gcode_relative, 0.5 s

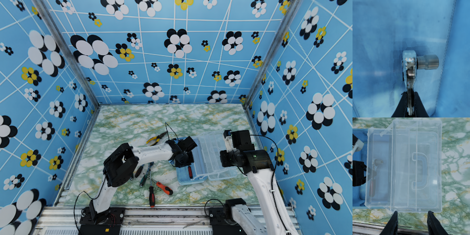R 208 -276 219, 45 7 -89, 14 -99 0, 39. L 258 -114 33, 12 -35 -93, 12 -93 36, 11. Camera -114 -53 901, 63 1 -77, 1 -100 -1

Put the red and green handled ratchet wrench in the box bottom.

T1 G91 G1 X0.0 Y0.0 Z0.0 A0.0 B0.0 C0.0 S39.7
T2 G91 G1 X-0.1 Y-0.1 Z0.1 A0.0 B-0.1 C0.0 S0.0
